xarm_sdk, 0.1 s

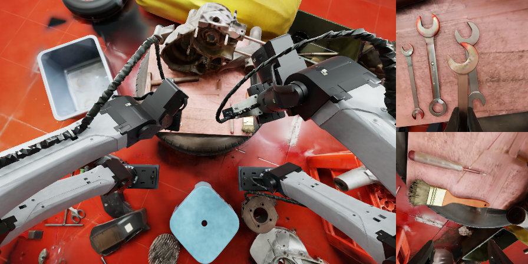R 231 -176 346, 27 -7 -96, 92 32 24, 59. L 209 101 285, 36 -6 -93, -16 -99 0, 10. Camera 55 0 777, 20 1 -98, 2 -100 -1
right.set_servo_cartesian([230.6, -176.5, 345.7, 166.1, 8.5, 106.9])
right.set_gripper_position(536)
left.set_servo_cartesian([209.0, 100.5, 285.4, -179.9, -21.4, -9.0])
left.set_gripper_position(95)

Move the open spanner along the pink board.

right.set_servo_cartesian([222.3, -205.5, 348.9, 165.2, 6.5, 100.7])
right.set_gripper_position(544)
left.set_servo_cartesian([222.9, 82.9, 293.1, -179.4, -23.9, -5.2])
left.set_gripper_position(0)
